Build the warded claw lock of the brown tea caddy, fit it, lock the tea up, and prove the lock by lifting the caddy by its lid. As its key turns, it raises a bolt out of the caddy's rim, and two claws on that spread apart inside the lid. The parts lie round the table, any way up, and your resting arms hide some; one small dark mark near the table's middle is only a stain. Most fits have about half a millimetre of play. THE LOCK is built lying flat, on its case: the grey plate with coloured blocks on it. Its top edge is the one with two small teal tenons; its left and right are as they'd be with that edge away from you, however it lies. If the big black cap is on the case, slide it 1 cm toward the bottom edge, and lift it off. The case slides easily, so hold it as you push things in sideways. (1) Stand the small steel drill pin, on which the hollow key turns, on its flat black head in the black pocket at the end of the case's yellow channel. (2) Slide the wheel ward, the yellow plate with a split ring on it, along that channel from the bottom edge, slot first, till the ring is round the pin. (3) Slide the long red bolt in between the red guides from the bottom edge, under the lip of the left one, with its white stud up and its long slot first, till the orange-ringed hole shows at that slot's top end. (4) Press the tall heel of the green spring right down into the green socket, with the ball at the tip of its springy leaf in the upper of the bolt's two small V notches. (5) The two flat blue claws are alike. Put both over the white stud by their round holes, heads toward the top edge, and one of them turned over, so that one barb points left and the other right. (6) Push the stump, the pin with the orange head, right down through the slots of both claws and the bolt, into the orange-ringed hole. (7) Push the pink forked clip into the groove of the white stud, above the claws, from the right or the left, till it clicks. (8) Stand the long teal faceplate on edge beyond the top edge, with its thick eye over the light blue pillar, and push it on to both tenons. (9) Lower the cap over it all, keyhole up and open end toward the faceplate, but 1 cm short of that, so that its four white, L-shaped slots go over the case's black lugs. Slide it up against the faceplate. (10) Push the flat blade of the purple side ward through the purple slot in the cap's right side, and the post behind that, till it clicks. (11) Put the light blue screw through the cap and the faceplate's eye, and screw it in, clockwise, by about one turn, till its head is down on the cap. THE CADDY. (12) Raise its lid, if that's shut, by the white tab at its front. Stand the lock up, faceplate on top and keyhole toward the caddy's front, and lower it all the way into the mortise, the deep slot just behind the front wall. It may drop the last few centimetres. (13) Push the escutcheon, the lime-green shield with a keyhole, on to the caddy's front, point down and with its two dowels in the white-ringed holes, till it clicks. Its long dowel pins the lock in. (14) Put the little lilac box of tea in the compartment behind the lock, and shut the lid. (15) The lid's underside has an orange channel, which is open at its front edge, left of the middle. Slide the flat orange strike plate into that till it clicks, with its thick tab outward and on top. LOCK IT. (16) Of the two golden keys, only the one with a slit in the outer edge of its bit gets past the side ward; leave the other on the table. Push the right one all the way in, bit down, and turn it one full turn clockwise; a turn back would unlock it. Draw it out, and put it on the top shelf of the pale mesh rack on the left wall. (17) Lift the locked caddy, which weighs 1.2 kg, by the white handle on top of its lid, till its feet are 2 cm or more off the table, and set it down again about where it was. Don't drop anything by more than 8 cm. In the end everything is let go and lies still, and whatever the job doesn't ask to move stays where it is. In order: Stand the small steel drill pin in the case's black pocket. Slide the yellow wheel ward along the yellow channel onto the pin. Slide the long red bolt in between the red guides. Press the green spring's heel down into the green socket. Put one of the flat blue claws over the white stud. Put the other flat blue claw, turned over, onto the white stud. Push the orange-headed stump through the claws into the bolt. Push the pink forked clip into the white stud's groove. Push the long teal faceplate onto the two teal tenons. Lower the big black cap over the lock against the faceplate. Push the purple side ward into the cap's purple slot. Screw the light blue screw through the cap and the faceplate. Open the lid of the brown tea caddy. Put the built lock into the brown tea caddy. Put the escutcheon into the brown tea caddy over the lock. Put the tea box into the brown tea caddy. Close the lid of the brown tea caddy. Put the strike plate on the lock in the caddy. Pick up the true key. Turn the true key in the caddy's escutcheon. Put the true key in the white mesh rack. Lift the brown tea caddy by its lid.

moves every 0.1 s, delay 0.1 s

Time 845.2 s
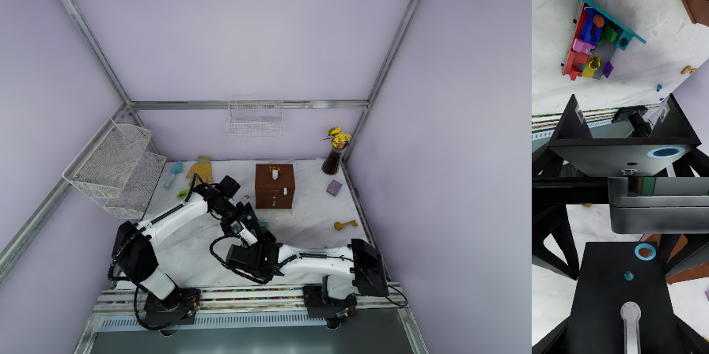C552 R491684323487564575576457549087 L485687333555583486575459551095

R502502500 L501497500
R502502500 L500497500
R501502499 L500498501
R501502499
R501502499
R501502499
R501502499
R501502499
R501502499
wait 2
L498496501
